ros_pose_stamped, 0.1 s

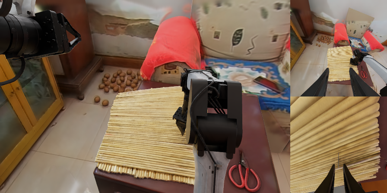R 416 -152 47, -3 -1 -100, -35 -94 2, 21. L 258 142 462, 89 -14 -44, -2 -96 26, 50. Camera -97 -87 631, 76 14 -63, 18 -98 0
right_pose: {position: {x: 0.4164, y: -0.1522, z: 0.0474}, orientation: {x: 0.984, y: -0.178, z: -0.015, w: 0.006}}
right_gripper: {position: 0.0213}
left_pose: {position: {x: 0.2579, y: 0.1417, z: 0.4622}, orientation: {x: 0.846, y: 0.058, z: 0.517, w: 0.119}}
left_gripper: {position: 0.0497}

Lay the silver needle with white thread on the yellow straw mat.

right_pose: {position: {x: 0.3888, y: -0.1520, z: 0.1065}, orientation: {x: 0.984, y: -0.178, z: -0.009, w: 0.003}}
right_gripper: {position: 0.0222}
left_pose: {position: {x: 0.2581, y: 0.1417, z: 0.4624}, orientation: {x: 0.846, y: 0.058, z: 0.517, w: 0.119}}
